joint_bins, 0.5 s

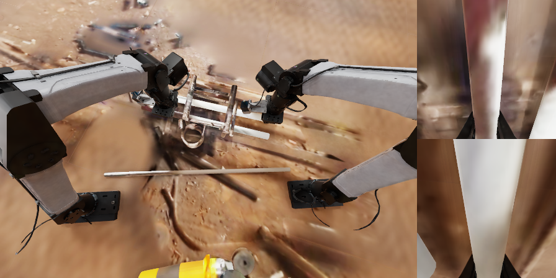R joints 29 112 70 -55 5 -45, 284 -260 14, -5 -12 -99, 96 -27 -1, 26. L joints -40 128 98 -61 0 -114, 322 131 18, -1 2 -100, 96 -28 -2, 24. Camera 76 8 554, 24 -5 -97, -5 -100 3

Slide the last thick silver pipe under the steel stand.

128 128 128 128 128 129 0 128 128 128 128 128 128 0
